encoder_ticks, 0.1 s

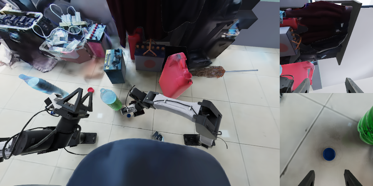R joints 60 122 91 -38 -27 -48, 170 58 71, -24 51 -83, 92 40 -2, 50. L joints -80 38 37 20 -56 -72, 181 210 402, 91 -36 19, -19 2 98, 57. Camera 51 -4 725, 38 1 -92, 1 -100 -1
2732,3431,3084,1617,1743,1498,50,1138,2482,2468,2281,1407,1230,57

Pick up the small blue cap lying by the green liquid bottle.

2734,3433,3085,1621,1745,1501,49,1138,2482,2467,2281,1407,1230,57
